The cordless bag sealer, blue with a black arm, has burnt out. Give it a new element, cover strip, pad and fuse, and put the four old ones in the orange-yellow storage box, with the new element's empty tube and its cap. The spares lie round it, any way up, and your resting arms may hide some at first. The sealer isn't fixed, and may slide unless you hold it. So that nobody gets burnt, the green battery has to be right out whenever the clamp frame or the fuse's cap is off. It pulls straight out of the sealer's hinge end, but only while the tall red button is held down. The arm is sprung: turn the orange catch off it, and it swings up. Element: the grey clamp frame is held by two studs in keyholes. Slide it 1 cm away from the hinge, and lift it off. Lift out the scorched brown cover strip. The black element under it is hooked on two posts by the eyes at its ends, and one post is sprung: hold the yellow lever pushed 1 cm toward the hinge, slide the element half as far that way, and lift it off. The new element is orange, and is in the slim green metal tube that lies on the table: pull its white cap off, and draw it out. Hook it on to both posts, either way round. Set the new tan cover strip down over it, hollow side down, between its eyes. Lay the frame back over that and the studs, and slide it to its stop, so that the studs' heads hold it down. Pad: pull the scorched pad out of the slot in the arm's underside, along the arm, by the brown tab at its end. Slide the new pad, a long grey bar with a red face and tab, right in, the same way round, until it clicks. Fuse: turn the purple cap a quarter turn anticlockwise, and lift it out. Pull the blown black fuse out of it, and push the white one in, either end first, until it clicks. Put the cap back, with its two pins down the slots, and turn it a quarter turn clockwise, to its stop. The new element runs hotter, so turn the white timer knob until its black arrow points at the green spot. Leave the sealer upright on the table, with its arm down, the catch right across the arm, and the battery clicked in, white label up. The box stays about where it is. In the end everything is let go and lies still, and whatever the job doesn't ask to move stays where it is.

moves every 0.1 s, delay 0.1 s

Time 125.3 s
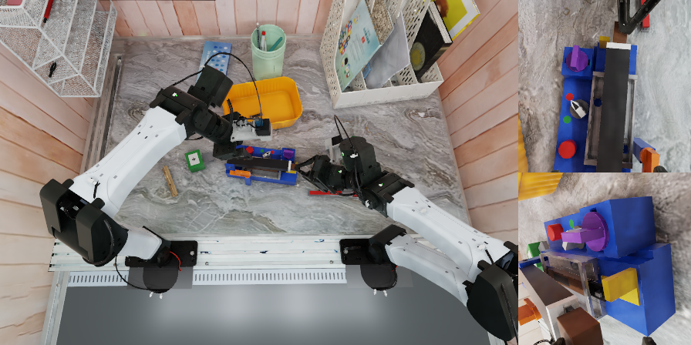C572 R530679311428563530558578476041 L497661318554584491491494401051

R482458510509491507500 L510491494498508492500
R481460510509492507495 L509492495498506493500
R480461510509492507500 L509493496498505493500
R479461510509493507500 L508493497498504494500
R479461510508493507500 L508493497497503494500
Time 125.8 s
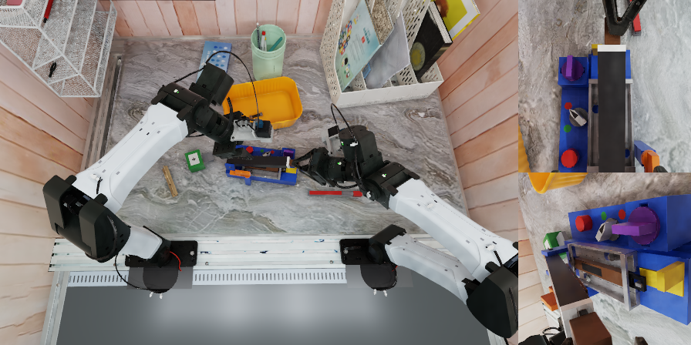C572 R526670312426562526559579481035 L498660317556582488485495401051

R479460511509494508495 L507494497498502495500
R478459511509494508495 L505496497498501496500
R482465510509495508500 L503498498
R485471510509496507500 L502499499
R489476509508497507500
